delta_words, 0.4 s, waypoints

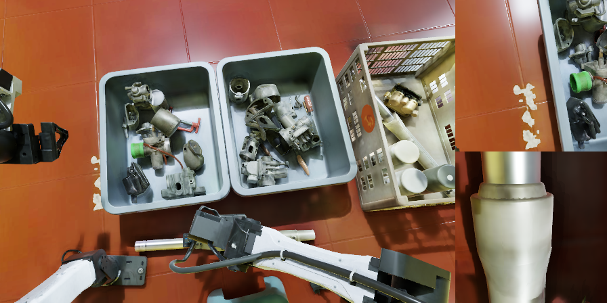R -4 754 -18, -12 99 -1, -5 0 100, 65. L -359 488 172, 2 88 48, 100 -1 -3, 91. Camera 784, -1 96 27, 100 1 0

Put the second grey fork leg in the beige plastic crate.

R right 11 down 17 near 4 tipright 2 open 1 L right 0 tipaway 0 close 1
